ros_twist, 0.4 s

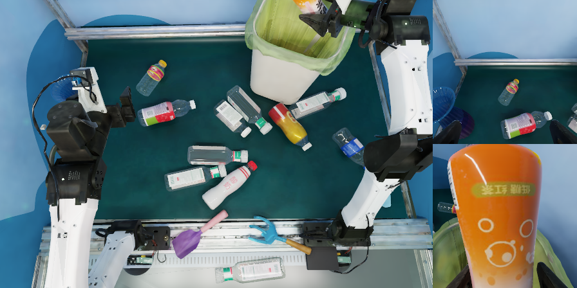R 550 -189 365, 58 75 -32, 81 -51 28, 64. L 339 311 332, 93 2 -36, 2 -100 0, 89. Camera 24 55 878, 31 0 -95, -2 -100 -1

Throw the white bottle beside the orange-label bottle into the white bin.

right_twist: {linear: {x: 0.000, y: 0.000, z: 0.000}, angular: {x: 0.00, y: -0.01, z: 0.00}}
right_gripper: {position: 0.090}
left_twist: {linear: {x: 0.000, y: 0.000, z: 0.000}, angular: {x: 0.00, y: 0.00, z: 0.00}}
left_gripper: {position: 0.090}
